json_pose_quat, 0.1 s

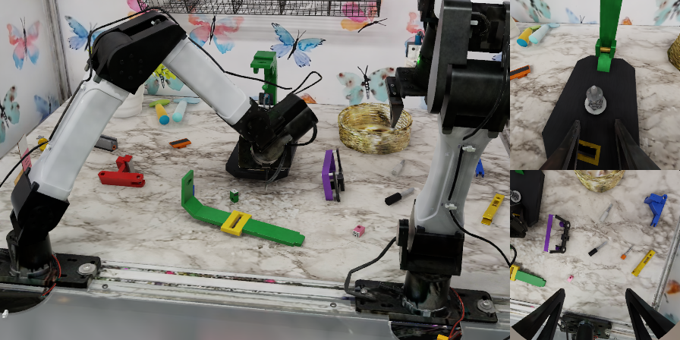R 260 -299 192, 31 8 -95, 17 -99 -3, 82. L 391 -14 38, 83 16 -54, 16 -99 -4, 43. Camera -722 -154 617, 87 12 -48, 14 -99 0
{"right": {"position": [0.260, -0.299, 0.192], "rotation": [0.030, -0.984, -0.080, -0.158], "gripper": 0.082}, "left": {"position": [0.391, -0.014, 0.038], "rotation": [0.058, -0.874, -0.062, -0.478], "gripper": 0.043}}

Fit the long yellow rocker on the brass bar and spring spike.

{"right": {"position": [0.271, -0.334, 0.170], "rotation": [0.029, -0.991, -0.030, -0.126], "gripper": 0.073}, "left": {"position": [0.394, -0.014, 0.056], "rotation": [0.047, -0.864, -0.079, -0.495], "gripper": 0.044}}
